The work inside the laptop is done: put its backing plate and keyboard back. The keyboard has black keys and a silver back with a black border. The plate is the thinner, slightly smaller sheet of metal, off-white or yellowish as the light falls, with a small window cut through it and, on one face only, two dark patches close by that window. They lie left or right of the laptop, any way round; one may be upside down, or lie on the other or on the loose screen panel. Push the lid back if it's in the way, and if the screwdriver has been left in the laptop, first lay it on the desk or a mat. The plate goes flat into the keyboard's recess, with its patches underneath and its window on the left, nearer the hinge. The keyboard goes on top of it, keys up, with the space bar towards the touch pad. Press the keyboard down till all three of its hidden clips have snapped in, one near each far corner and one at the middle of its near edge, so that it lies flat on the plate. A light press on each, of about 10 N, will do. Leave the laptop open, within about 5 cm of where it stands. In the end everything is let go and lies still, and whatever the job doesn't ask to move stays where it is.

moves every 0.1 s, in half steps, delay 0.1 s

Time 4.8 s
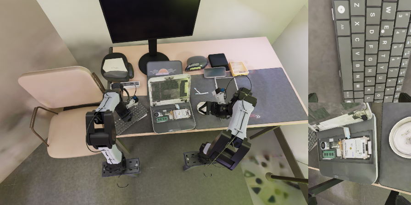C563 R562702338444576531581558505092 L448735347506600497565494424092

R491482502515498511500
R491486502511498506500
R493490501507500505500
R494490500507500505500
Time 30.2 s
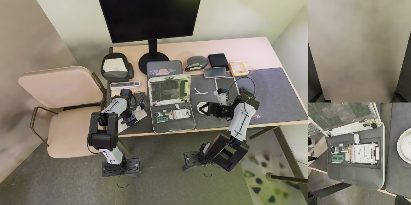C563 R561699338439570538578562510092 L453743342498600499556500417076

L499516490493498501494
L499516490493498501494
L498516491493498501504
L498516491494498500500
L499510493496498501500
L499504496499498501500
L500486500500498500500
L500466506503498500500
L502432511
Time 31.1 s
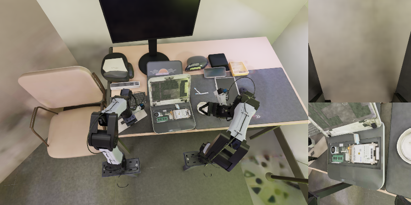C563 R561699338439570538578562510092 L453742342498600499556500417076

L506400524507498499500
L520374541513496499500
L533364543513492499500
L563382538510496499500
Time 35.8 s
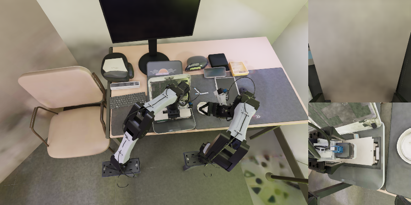C563 R561699338439570538578562510092 L520733350501600502511502401076

L502514493505498503500
L496518490504498507500
L489520488504498510500
L489516494504498507500
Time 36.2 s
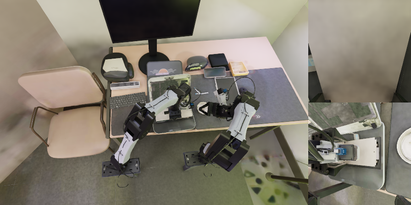C563 R561699338439570538578562510092 L522734349502600503512503401076

L486514496504498507500
L485510498502498506500
L487508498502500506500
L487508498502500506500
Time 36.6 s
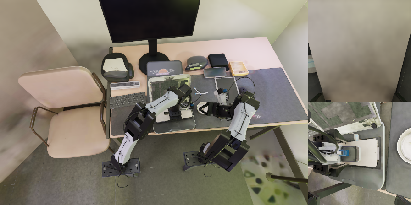C563 R561699338439570538578562510092 L522735349501600504513504401076

L489506499502500506500
L489506499502500506500
L489506499502500506500
L489506499502500506500
L489506499502500506500
L490506498
L493504498
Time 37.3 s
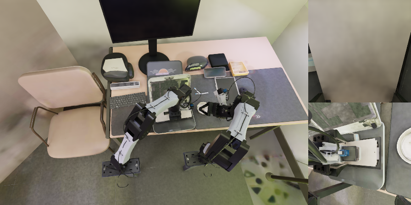C563 R561699338439570538578562510092 L521735349499600504513504401076

L496502498
hold
hold
L501496501
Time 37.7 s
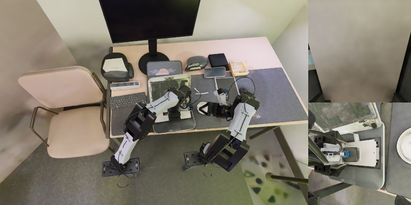C563 R561699338439570538578562510092 L520736349497600504513505401076

L501496501
L501496501
L501496501
L501496501
L501496501
L501496501
L501496501
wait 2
L500502500
L499508499499500501500
L496512496
L496514496496500504500
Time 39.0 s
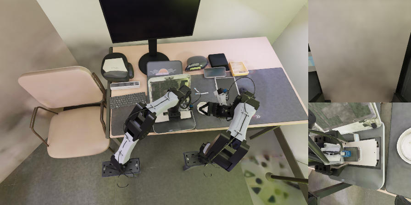C563 R561699338439570538578562510092 L520736349498600505513505401076

L495518494494500505500
L496522496494500505500
L495526494494500505500
L495528494493500507500
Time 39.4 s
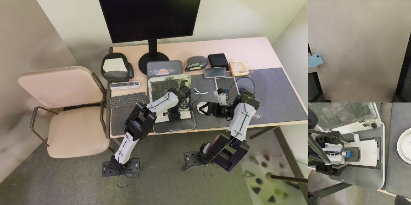C563 R561699338439570538578562510092 L520737349497600504513504401076

L493528493493500507500
L493530493493500507500
L493536493491500508500
L492540491490500509500
L500500500500500500500
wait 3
L499502499500500500514
L499502499500500500507
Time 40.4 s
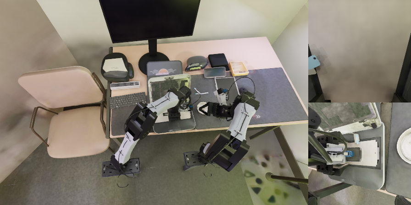C563 R561699338439570538578562510092 L520738349497600504513505401078

L500494497
L500486497499500499500
L501460501
L503436503500500497500
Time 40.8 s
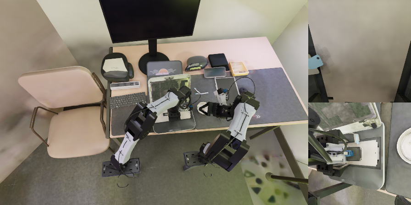C563 R561699338439570538578562510092 L520737349496600504513505401083

L494410508502496496500
L485396516503494495500
L448398517502486493500
L415406525503478492500
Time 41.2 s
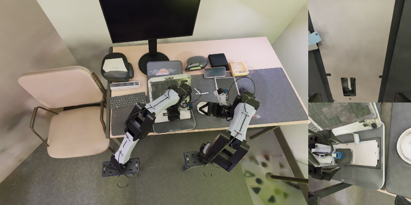C563 R561699338439570538578562510092 L517729347492600500514501401083

L374426524502468493500
L348454509496464496500
L337474497495460497500
L335480494496458496500
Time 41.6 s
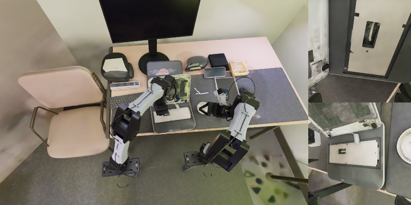C563 R561699338439570538578562510092 L495720350492600499533501405083

L341480499501458492500
L350478505505458490500
L367486522509476489500
L383496537513494491500
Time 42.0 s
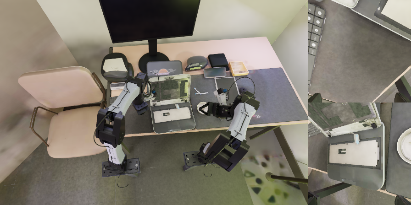C563 R561699338439570538578562510092 L467719351494600496557500418083

L407508564516526494500
L423516582517552498500
L443532596517570504500
L454546605517578507500
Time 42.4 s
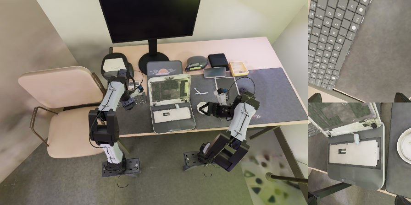C563 R561699338439570538578562510092 L451721362496600507552508415083

L466552586512570508500
L470554566511558509500
L480548541505540506500
L486546518500526503500
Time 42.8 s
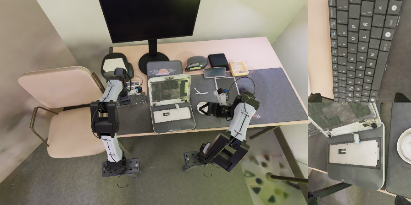C563 R561699338439570538578562510092 L446730376496598517523518404083

L490540501496514501500
L491534492492508499500
L491524492492504499500
L490518495494504500500
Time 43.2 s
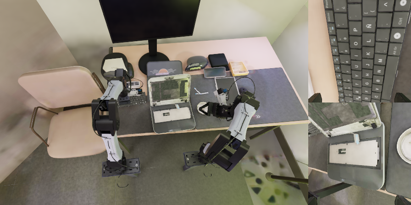C563 R561699338439570538578562510092 L446734378496598518516519403083

L490514495
L490514495
L490514495
L490514495
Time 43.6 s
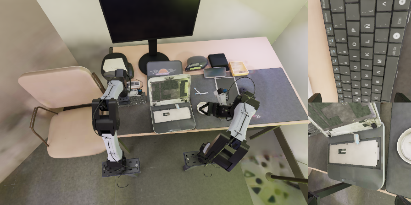C563 R561699338439570538578562510092 L446734378496598518515519403083

L490514495
L490514495
L493512495
L497508497
L501504499
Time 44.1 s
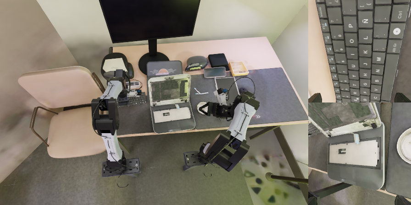C563 R561699338439570538578562510092 L445736377496598517515517403083

hold
hold
L501506499497500497509
L501512499496500498509
L500516497496500498505
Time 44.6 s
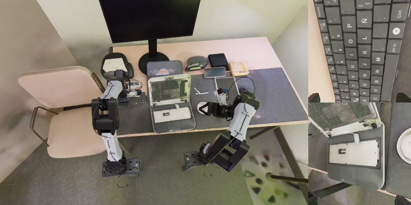C563 R561699338439570538578562510092 L445736377496599516514517402089

L503514497496500498500
L503512497
L502514496496500498500
L502516496
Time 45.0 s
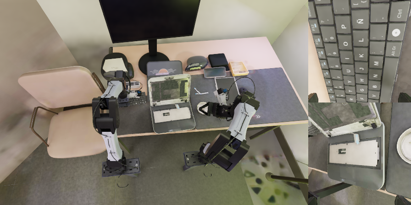C563 R561699338439570538578562510092 L445739376496599514514515402092

L502516496493500498500
L502516496493500498500
L502514496
L503512497
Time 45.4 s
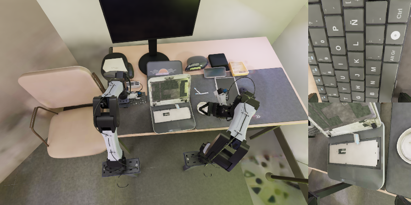C563 R561699338439570538578562510092 L445741376496599512514512402092

L500500500500500500500
hold
L500498500
L500496500
L500494500
L500492500
L501490501
L501490501
L501486501
L501486501
L501486504
L501484513501498499500
L499484523503496497500
L498488534503496497500
L496490541506496498500
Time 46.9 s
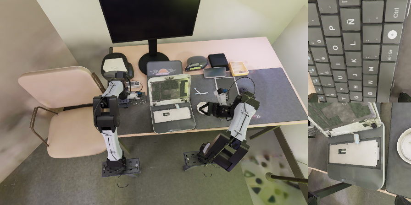C563 R561699338439570538578562510092 L444741376496599510515511402092

L498494531503496497500
L500494530
L498494531
L498494534506496498500
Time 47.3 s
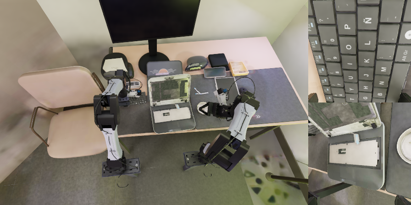C563 R561699338439570538578562510092 L444741379496599510515510402092

L500496527500496497500
L500498521493498495500
L500500518490498495500
L500500518490498495500
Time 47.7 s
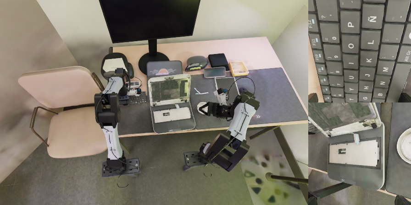C563 R561699338439570538578562510092 L444742380496600506516506401092

L500498518492498497500
L500498518495498497500
L500496518
L502496517
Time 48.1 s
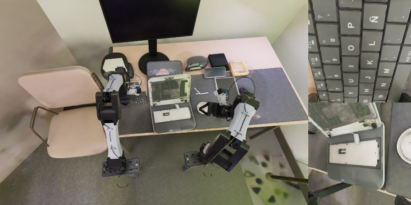C563 R561699338439570538578562510092 L444743380497600499516499401092

L500496516
L500496516
L500500500500500500500
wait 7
L500500500500500500492
L500500500500500500492
L500500500500500500484
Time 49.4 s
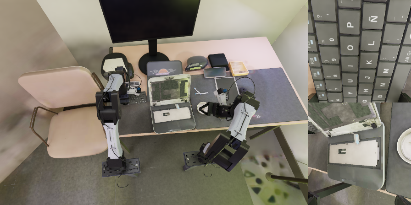C563 R561699338439570538578562510092 L444743380498600498516499401090

L500500500500500500492
L500500500500500500492
L500500500500500500492
hold
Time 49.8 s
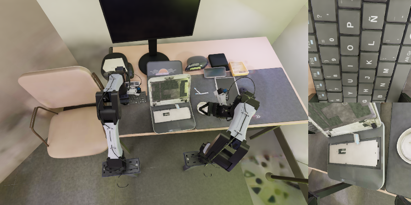C563 R561699338439570538578562510092 L444743380498600498516499401090

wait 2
L499494501
L499488501503500500490
L496468496
L494448490506500500490
L490420471
L489392451506500500490
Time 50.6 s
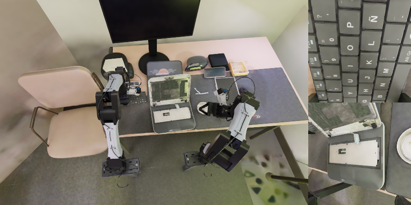C563 R561699338439570538578562510092 L443742379498600497516497401090

L494374427508500501490
L501374411511500501490
L521400388508502501490
L538422380508502501490
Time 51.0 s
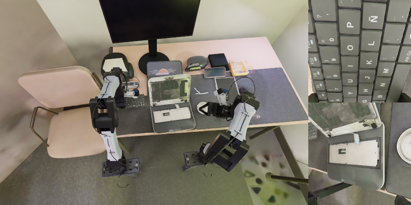C563 R561699338439570538578562510092 L442728365498600496517496401090

L574446397506502500490
L606458417507504499490
L636468449506508500490
L649474469504510499490
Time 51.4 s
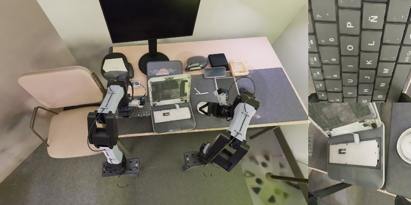C563 R561699338439570538578562510092 L454722348497600496510496401090

L661478491506512498490
L665480509506514498490
L672484519507508496490
L673486520509500495490
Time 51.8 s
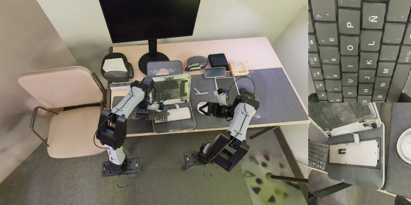C563 R561699338439570538578562510092 L481722346496600497496497400090

L663492516510484494490
L655496515512472489490
L621512510510464491490
L596524509509462489490
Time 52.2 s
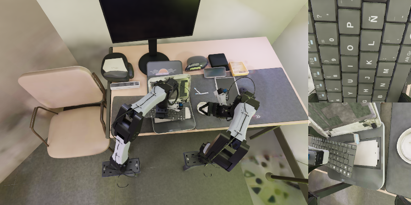C563 R561699338439570538578562510092 L506725348497600500497500400090

L560526508506470492490
L538524504505478493490
L525512502503486495490
L517506495500492497490
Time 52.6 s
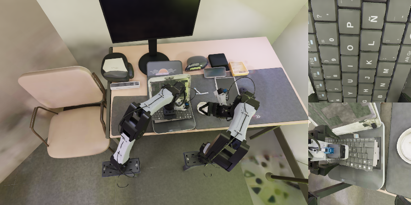C563 R561699338439570538578562510092 L514732350499600503510503401090

L512504489
L512502489
L513496491
L513494491
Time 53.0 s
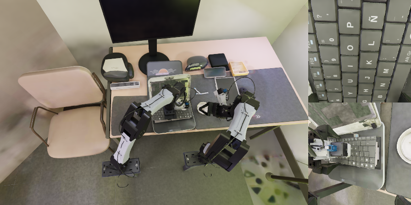C563 R561699338439570538578562510092 L514733350499600502512502401090

L513494491
L513496491
L513494491
L512494492
L509496495
L509494495
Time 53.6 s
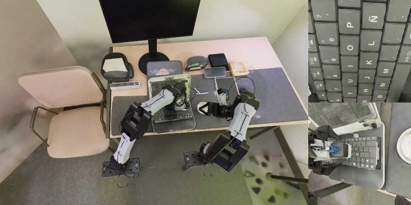C563 R561699338439570538578562510092 L515733350499600502512502401090

L509494495
L509494495
L509494495
L509496495
L507496496
L506496498
L504496499
L504496499
L504496499
L504496499
L503496500
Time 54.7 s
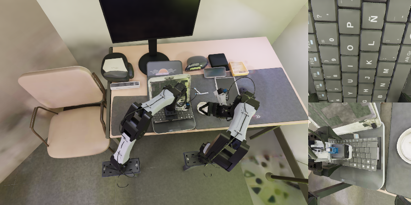C563 R561699338439570538578562510092 L516733349499600502512502401090

L501496501
L501496501
L501496501
L501496501
L501500501500496500490
L503506500499494499490
L503510497497490500490
L503516497497490500490
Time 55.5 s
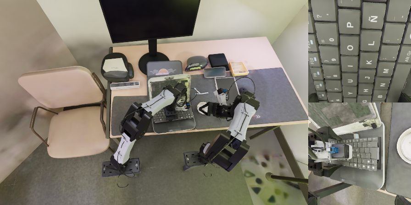C563 R561699338439570538578562510092 L516733349499600501514502401089

L501516499497492500490
L500514497
L497514497
L497514497
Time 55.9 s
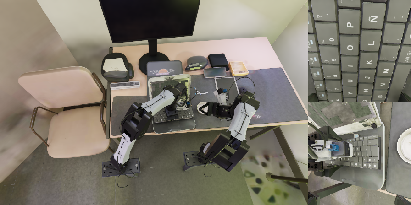C563 R561699338439570538578562510092 L517733349501600501518501402089

L497514497
L497514497
L497514497
L497512497
L497508497
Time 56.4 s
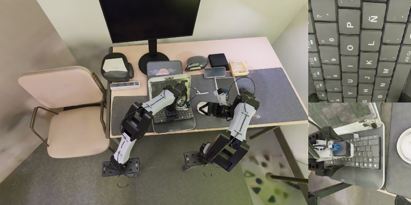C563 R561699338439570538578562510092 L517734349500600501518501402089

L497504497
L497504497
L497504497
L497504497
L497504497
L497504497
L497504497
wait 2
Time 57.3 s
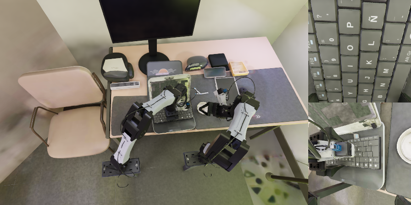C563 R561699338439570538578562510092 L516735348500600500518500402089

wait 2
L500504500499500501490
L500508500
L500512500497500503490
L501512501
L501510501497500503490
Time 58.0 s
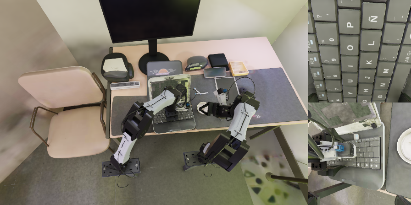C563 R561699338439570538578562510092 L516736348499600499518499402089

L501512501
L500516500497500503490
L497522497494500505490
L495528494493500507490
L492534491491500508490
L489540488490500509490
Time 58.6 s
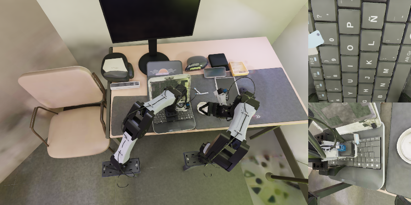C563 R561699338439570538578562510092 L516737348498600499518499402089

L487544485488500511490
L484550482487500512490
L481556479485500513490
L479562476484500515490
L476568473482500516490
L473574470481500517490
L471580467479500519490
L468586464478500520490
L466592461475500523490
L463598458473500524490
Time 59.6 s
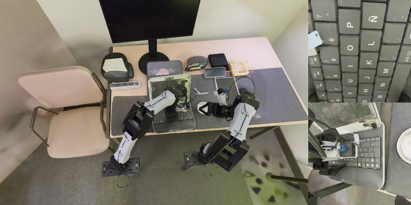C563 R561699338439570538578562510092 L516737348497600499518500402089

L500500500500500500490
hold
L499504499
L499506499
R506494498 L499506499499500501514
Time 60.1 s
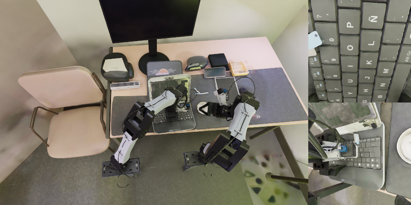C563 R561699338439570538578562510092 L516737348497600499518500402089

R512486495 L499504499
R520476493 L501490501501500499500
R530468498 L501476504504500496500
R528470499504496496500 L505460506509500492500
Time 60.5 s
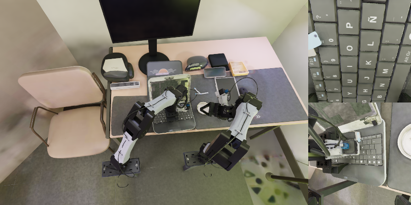C563 R562697336438569537576564507092 L516737348497600499518500402092

R524476500506494495500 L507442507511500488500
R517486501505496493500 L561438505506504476500
R513494502503496495500 L613438501498508464500
R510496502 L657448500491512457500
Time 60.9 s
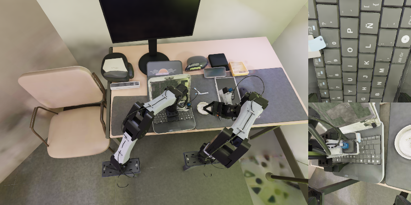C563 R564693336438569538576564509092 L520734348502600501517500401092

R510496502 L668476493483512456500
R508498503 L606516487480508475500
R507498502 L548532487482502492500
R507498502 L510548491484500503500
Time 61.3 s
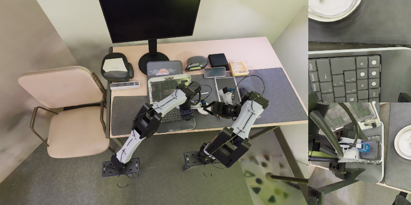C563 R564693336438569537577564510092 L542733347519598493510491401092

R507498502 L499564496487498509500
R507498502 L487600488482498516500
R507498502 L476642479475500523500
R507498502 L472638477475500523500
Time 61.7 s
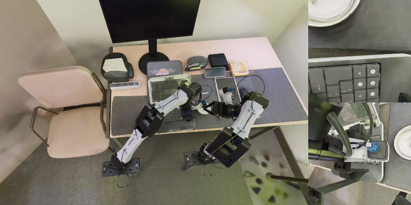C563 R565693336438569537577563510092 L544735347519598491511489401092

R503498500 L469636474476502524500
L482538486491502505500
L499444501506502489500
L457450463505502490500
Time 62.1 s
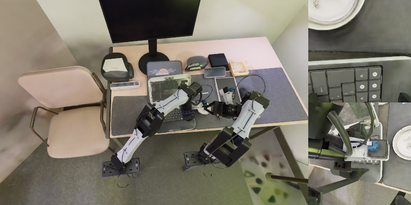C563 R565693336439570537577563510092 L545735348520598491511489401092

L418450426505502490500
L387454397505502493500
L384460397506502492500
L425482433502502496500
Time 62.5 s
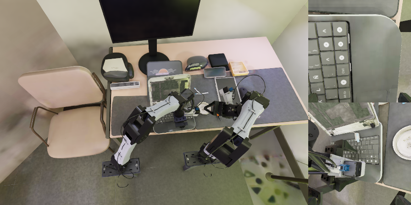C563 R565693336439570537577563510092 L531733335521597492511489401092

L464504468499502501500
L491532492494502505500
L488552492489502512500
L484570488485502516500
